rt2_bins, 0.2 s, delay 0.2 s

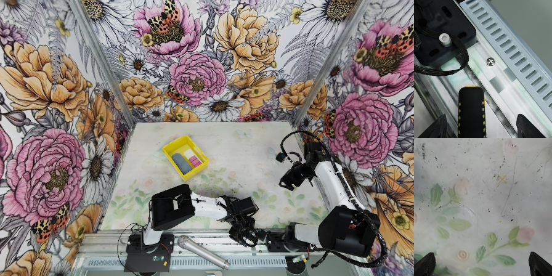R 245 -319 142, 22 21 -95, 68 -73 -1, 93. L 21 -123 24, -39 -47 -79, -80 59 4, 69. Camera -138 61 902, 64 0 -77, -1 -100 0

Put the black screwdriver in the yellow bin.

0 128 128 128 128 128 128 0 128 128 128 128 127 128 112
